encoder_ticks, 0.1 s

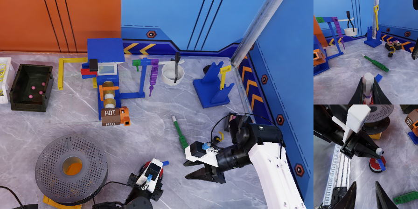R joints -7 74 61 -91 -49 -96, 168 -198 190, -5 76 -64, 99 -7 -16, 35. L joints -79 104 46 44 -47 -10, 203 -113 143, 84 -52 -18, -53 -85 -1, 16. Camera 6 2 847, 50 -16 -85, -9 -99 14
1968,2886,2739,1016,1488,955,35,1145,3226,2571,2548,1517,1939,16

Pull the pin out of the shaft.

1984,2874,2715,1131,1485,972,36,1175,3195,2520,2609,1684,1987,0
